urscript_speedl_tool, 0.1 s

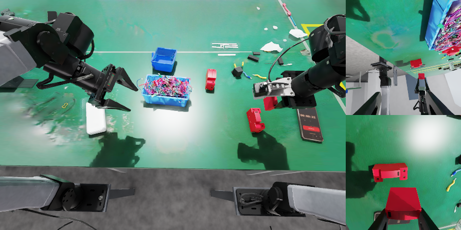R 324 414 249, -3 99 17, 0 -17 99, 41. L -127 372 231, 69 72 -7, 26 -15 95, 63. Camera 561, -1 90 43, 100 1 0

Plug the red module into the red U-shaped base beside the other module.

speedl(in_tool([-0.013, -0.009, 0.029, 0.04, 0.04, 0.01]), a=5) # right
rq_move(170) # right
speedl(in_tool([0.000, 0.000, 0.000, 0.03, -0.01, 0.00]), a=5) # left
rq_move(77) # left
